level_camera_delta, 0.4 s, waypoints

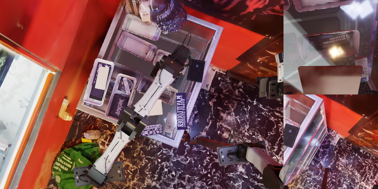R 438 1015 150, -6 87 49, 99 -1 14, 92. L 103 1311 193, -2 100 -4, 89 0 -46, 83. Camera 1333, 0 100 9, 100 0 0

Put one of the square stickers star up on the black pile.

L497513500502500499501
